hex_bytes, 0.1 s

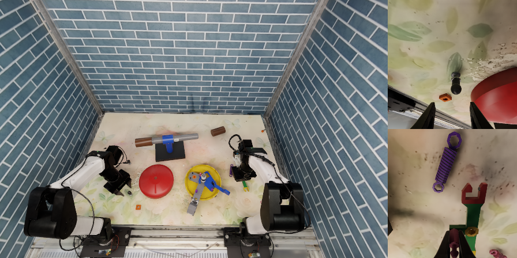R 244 836 350, -1 100 1, 99 1 17, 10. L -311 833 290, 22 96 -17, 55 2 84, 41. Camera 899, 1 78 63, 100 -2 0

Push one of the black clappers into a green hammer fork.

800800800800800800FFF80280283A81080781C8D6
